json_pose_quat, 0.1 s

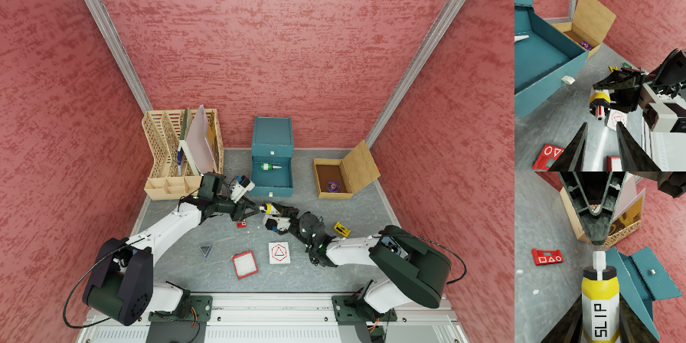R 307 -8 123, 72 66 -21, 54 -34 76, 38. L 290 65 163, 13 -88 -47, -83 -36 43, 41. Camera -47 59 799, 63 -1 -78, 0 -100 1
{"right": {"position": [0.307, -0.008, 0.123], "rotation": [0.048, 0.530, 0.570, 0.626], "gripper": 0.038}, "left": {"position": [0.290, 0.065, 0.163], "rotation": [0.426, 0.769, -0.376, 0.293], "gripper": 0.041}}

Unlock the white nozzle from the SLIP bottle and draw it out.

{"right": {"gripper": 0.000}, "left": {"position": [0.297, 0.055, 0.160], "rotation": [0.422, 0.767, -0.374, 0.307], "gripper": 0.042}}
